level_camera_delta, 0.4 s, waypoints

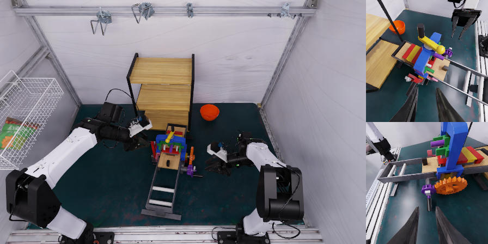R 109 745 400, -86 51 5, 15 16 97, 32. L -155 658 467, 71 67 22, 30 0 -96, 34. Camera 873, 0 75 66, 100 0 0

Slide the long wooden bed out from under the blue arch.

R500500500500500500501 L529498473505423494501
